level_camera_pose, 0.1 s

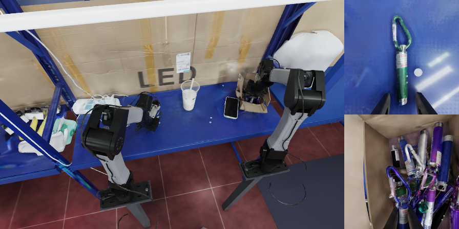R 425 757 739, -10 90 42, 89 27 -37, 13. L -107 798 557, 18 90 40, 92 -1 -39, 36. Camera 815, 0 79 62, 100 1 0
R606689435490590542589527463013 L473699389518590540592499461036

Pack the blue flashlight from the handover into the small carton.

R605692433490591540589526462000 L474700391519589542592499461037
